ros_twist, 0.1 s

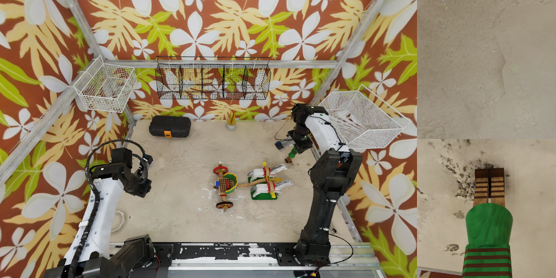R 435 -383 129, 2 -26 -97, 98 21 -4, 58. L 221 324 140, 24 -9 -97, -35 -94 0, 32. Camera -50 65 799, 63 0 -78, 0 -100 0

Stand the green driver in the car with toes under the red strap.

right_twist: {linear: {x: -0.011, y: -0.003, z: -0.046}, angular: {x: 0.04, y: 0.02, z: -0.04}}
right_gripper: {position: 0.058}
left_twist: {linear: {x: 0.000, y: 0.000, z: 0.000}, angular: {x: 0.00, y: 0.00, z: 0.00}}
left_gripper: {position: 0.032}
